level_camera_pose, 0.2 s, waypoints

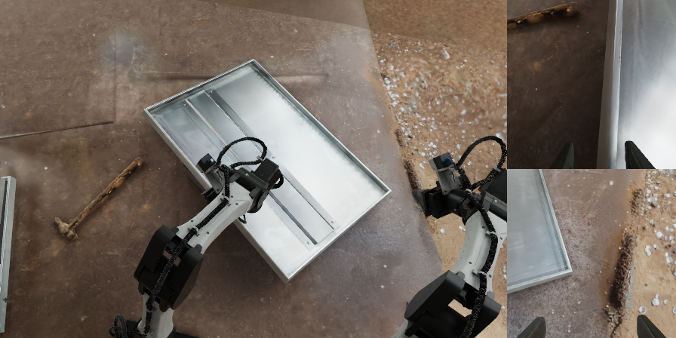R 448 941 359, -25 76 60, 93 1 37, 69. L -113 967 364, -59 71 39, 68 17 71, 40. Camera 1081, 0 91 40, 100 0 0
R612735340475576560593501537069 L472742341441571539568517571040

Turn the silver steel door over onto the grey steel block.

R612735340476577559593501537070 L472730333443568545569511571040
